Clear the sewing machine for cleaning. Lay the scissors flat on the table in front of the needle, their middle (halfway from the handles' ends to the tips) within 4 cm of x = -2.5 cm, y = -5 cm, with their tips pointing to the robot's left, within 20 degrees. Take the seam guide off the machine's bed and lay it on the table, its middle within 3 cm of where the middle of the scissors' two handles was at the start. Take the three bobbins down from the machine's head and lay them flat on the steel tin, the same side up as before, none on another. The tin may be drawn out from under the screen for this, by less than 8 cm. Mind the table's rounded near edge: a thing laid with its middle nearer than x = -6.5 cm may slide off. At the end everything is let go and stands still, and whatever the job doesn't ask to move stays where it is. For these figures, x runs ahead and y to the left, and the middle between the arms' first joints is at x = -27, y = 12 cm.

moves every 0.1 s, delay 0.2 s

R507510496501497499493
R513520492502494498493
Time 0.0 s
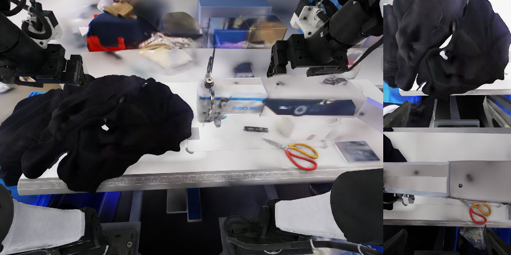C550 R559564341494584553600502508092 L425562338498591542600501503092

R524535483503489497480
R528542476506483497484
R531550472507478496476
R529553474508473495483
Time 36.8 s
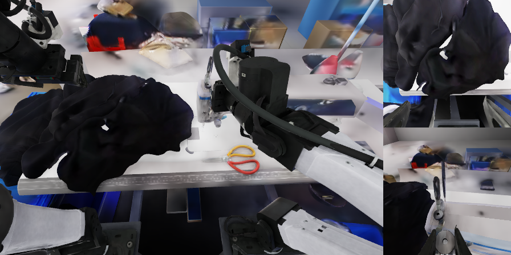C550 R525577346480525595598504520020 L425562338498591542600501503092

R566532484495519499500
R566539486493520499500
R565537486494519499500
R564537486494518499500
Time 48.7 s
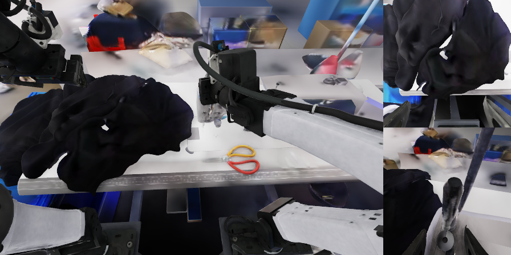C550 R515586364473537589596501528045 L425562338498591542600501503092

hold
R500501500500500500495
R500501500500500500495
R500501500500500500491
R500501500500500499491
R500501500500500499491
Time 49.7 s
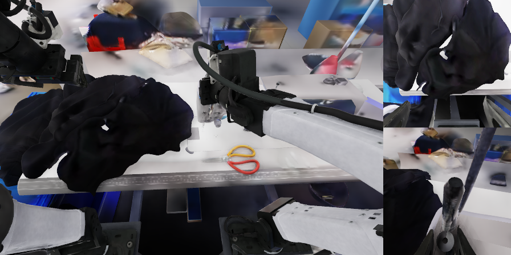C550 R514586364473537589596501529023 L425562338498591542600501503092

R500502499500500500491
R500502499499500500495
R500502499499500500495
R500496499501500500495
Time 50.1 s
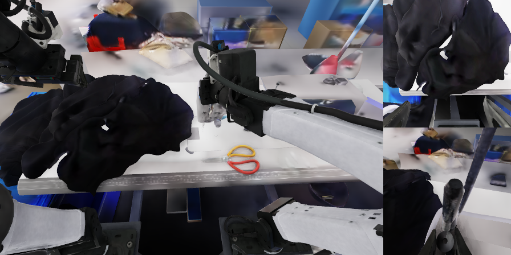C550 R514586364473537589596501529020 L425562338498591542600501503092

R500491499502500501506
R500485498504500502500
R501479497505500502500
R503476489507499503500
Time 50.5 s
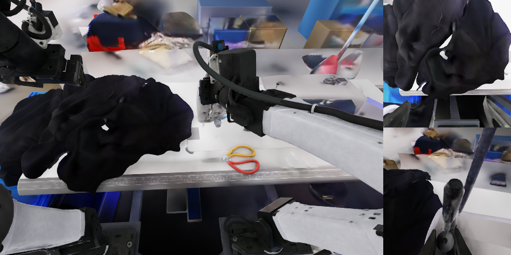C550 R514586364473537589596501529020 L425562338498591542600501503092

R505475481508498504500
R505480479507498504500
R505493480504498502500
R501504487
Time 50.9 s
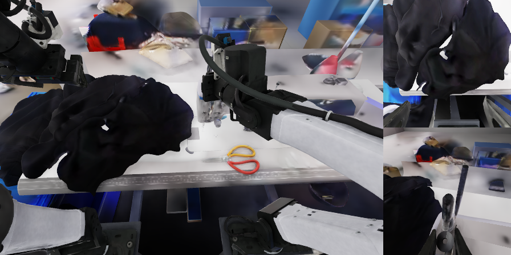C550 R516577361472527592596502529020 L425562338498591542600501503092

R499507492
R498507494
R498507495
R498507495
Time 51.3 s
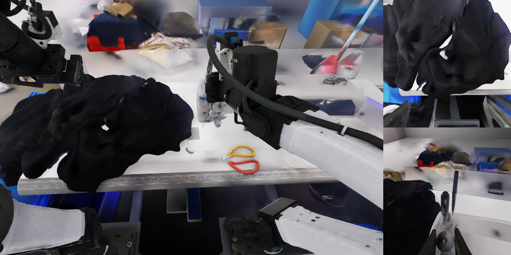C550 R517577359471526592596503529020 L425562338498591542600501503092

R498507495
R498504495
R498501497
R499501498
hold
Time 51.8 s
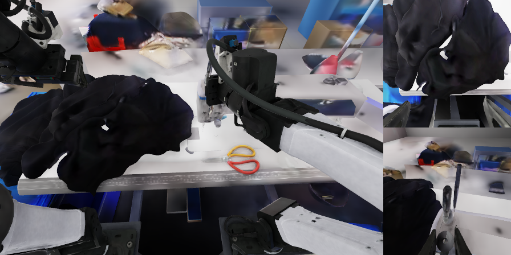C550 R517578358470526592595503530020 L425562338498591542600501503092

hold
hold
hold
R508500490
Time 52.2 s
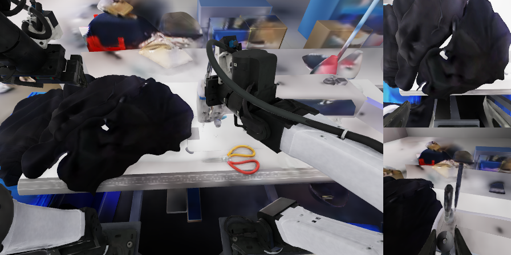C550 R516578358470527592595503530020 L425562338498591542600501503092

R516499480
R532498466501502501500
R543498460501505501500
R557509466500512500500
R563517476500518500500
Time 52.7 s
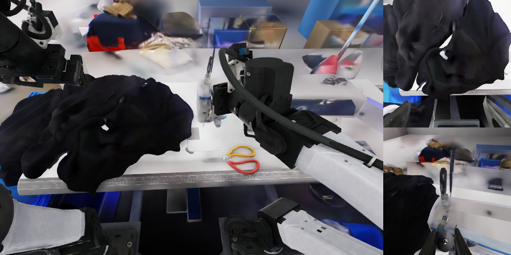C550 R525579346472529591596502529020 L425562338498591542600501503092

R569528484497523500500
R570533487496525499500
R571532487496525499500
R570532487496524499500
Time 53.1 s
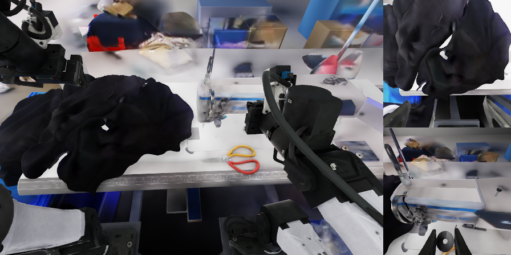C550 R546585339492529595600503507020 L425562338498591542600501503092

R569533487496522500500
R567532488497519500500
R567529490498516500500
R566532493497513501500
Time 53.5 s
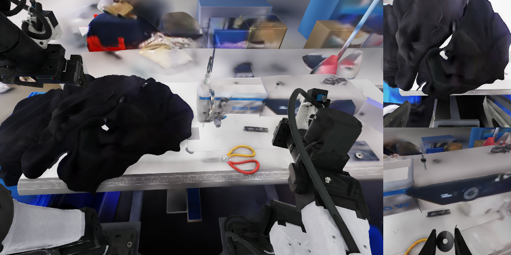C550 R575597333528532590595501470020 L425562338498591542600501503092

R565535494496511502500
R565536494497510502500
R567536493497510503500
R568537492497510503500
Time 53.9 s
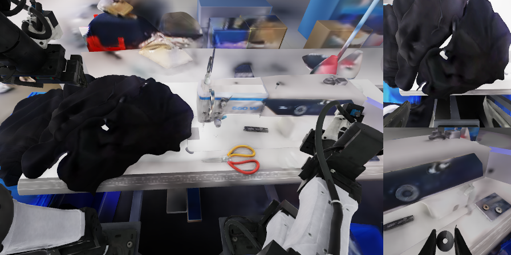C550 R601606331546531583587499451020 L425562338498591542600501503092

R569535492498510503500
R572526494500511501500
R569519500501510499500
R561521503501509499500
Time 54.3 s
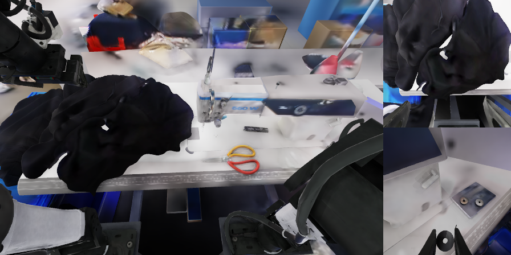C550 R620620328554537576581501441020 L425562338498591542600501503092

R547526507501507499500
R538530509501506499500
R528527508500505500500
R523523508500504501500
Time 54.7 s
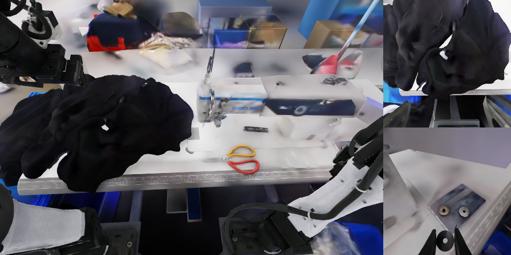C550 R637630331559536572577500436020 L425562338498591542600501503092

R520514508501503499500
R518510509502503499500
R515509507502503499500
R514508506501503500500
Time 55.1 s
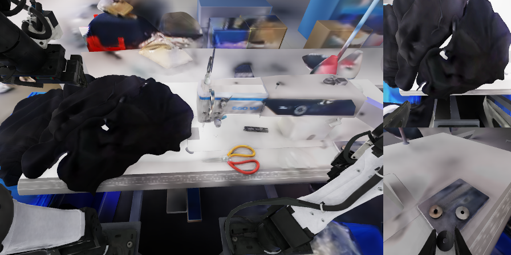C550 R640637332560537571576500435020 L425562338498591542600501503092

R513507504501503500500
R513506503501503499500
R511504502502503499500
R510503502
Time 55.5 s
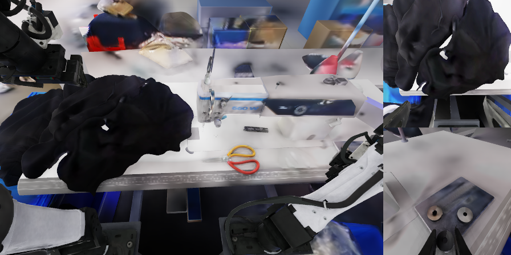C550 R641640334560537571576501435020 L425562338498591542600501503092

R510501502
R510501502
R509501502
R509501502
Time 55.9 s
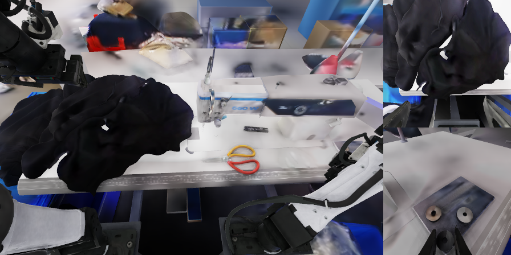C550 R642640334560536571576501435020 L425562338498591542600501503092

R507501500
R504501499
R502501499
R502501499
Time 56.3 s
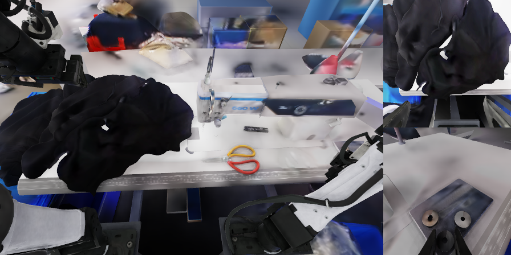C550 R644640335561535571575501434020 L425562338498591542600501503092

hold
hold
hold
hold
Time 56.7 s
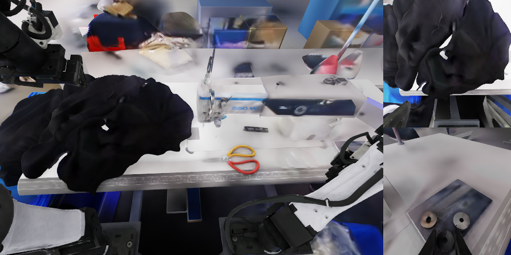C550 R644640335562535571575501434020 L425562338498591542600501503092

R500501499499500501514
R500501499499500501512
R500499500500500500506
R501497500
R501497500
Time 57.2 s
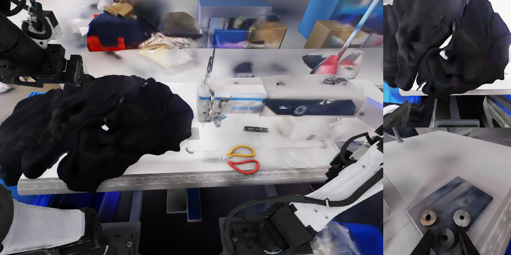C550 R644641335561536570575502434033 L425562338498591542600501503092

R500497501
R498492499501499498500
R497486497501500497500
R489477489498498494500
R482467482495496491500
R470469481488490485500
R460476486483484479500
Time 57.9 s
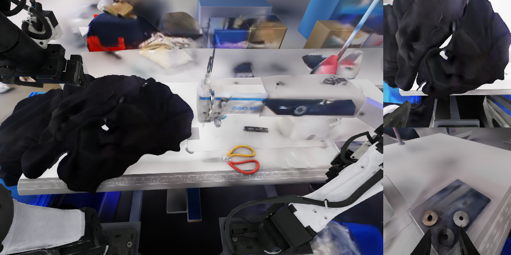C550 R643638333562535570575500434032 L425562338498591542600501503092

R449491497478478474500
R444500505475474471500
R442505511474472470505
R441503513473471468505
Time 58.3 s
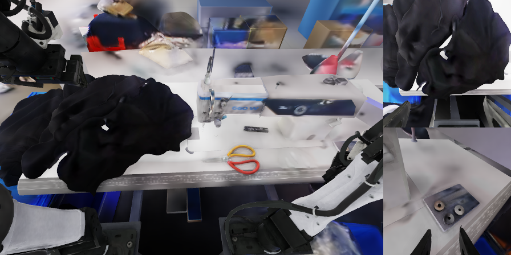C550 R633630328560534572580474446032 L425562338498591542600501503092

R442502512474471467505
R443502510474471466500
R446504511475472465500
R447505511475473466500
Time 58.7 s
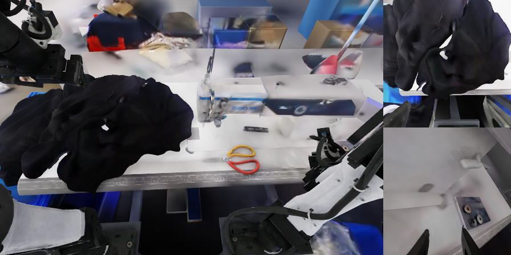C550 R614631334546538580576437486039 L425562338498591542600501503092

R448507515478473468500
R450505519482472469500
R451506525486471472500
R452506528488470475500
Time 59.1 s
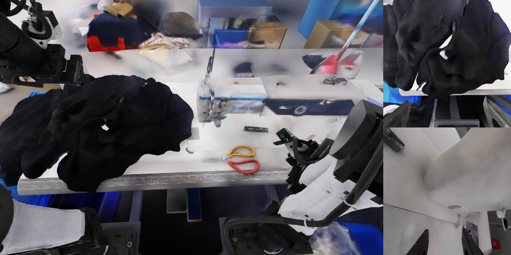C550 R597630342532542585550417522039 L425562338498591542600501503092

R457506529491472479500
R463503531493474481500
R470502528495479485500
R475502524497482488500
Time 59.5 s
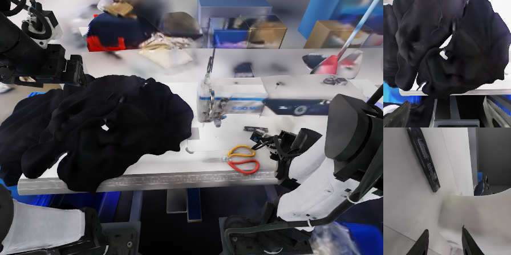C550 R584630352517545588524412541039 L425562338498591542600501503092

R483502519499489492500
R487503515500493495500
R491502514501497497500
R494501514
